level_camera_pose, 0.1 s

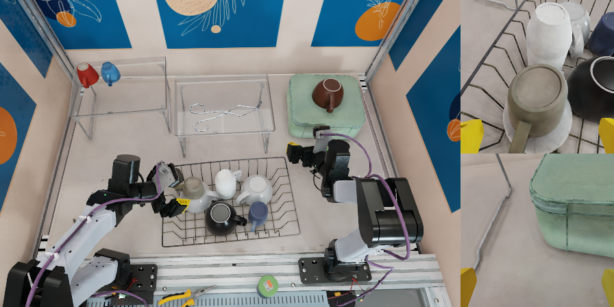R 247 882 536, -28 42 86, 96 17 23, 93. L -143 843 359, 75 56 34, 43 -3 -90, 86. Camera 964, 0 87 49, 100 0 0
R562720384472542586596517523093 L464711340575556534543497410086

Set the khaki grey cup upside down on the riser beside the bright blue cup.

R562720384472542587596517523093 L467712343575555536544500410087
